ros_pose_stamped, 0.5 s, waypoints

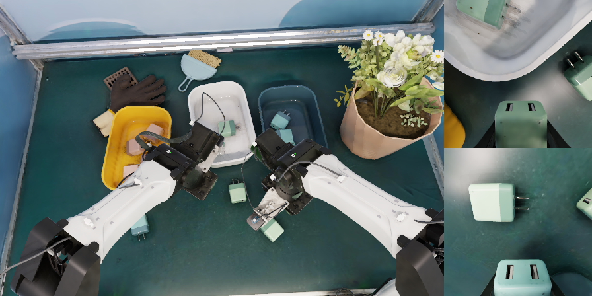R 251 -122 73, -3 -2 -100, 76 65 -3, 41. L 308 79 67, 18 -13 -98, -59 -81 0, 42. Camera 73 20 847, 38 0 -92, -5 -100 -2
right_pose: {position: {x: 0.2508, y: -0.1222, z: 0.0731}, orientation: {x: -0.419, y: -0.908, z: 0.014, w: 0.009}}
right_gripper: {position: 0.0413}
left_pose: {position: {x: 0.3081, y: 0.0791, z: 0.0674}, orientation: {x: 0.946, y: -0.306, z: 0.105, w: 0.033}}
left_gripper: {position: 0.0418}

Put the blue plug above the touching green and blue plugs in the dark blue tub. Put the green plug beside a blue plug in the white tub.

right_pose: {position: {x: 0.2528, y: -0.1216, z: 0.0871}, orientation: {x: -0.423, y: -0.906, z: 0.001, w: 0.001}}
right_gripper: {position: 0.0259}
left_pose: {position: {x: 0.3103, y: 0.0773, z: 0.0844}, orientation: {x: 0.944, y: -0.305, z: 0.122, w: 0.041}}
left_gripper: {position: 0.0250}
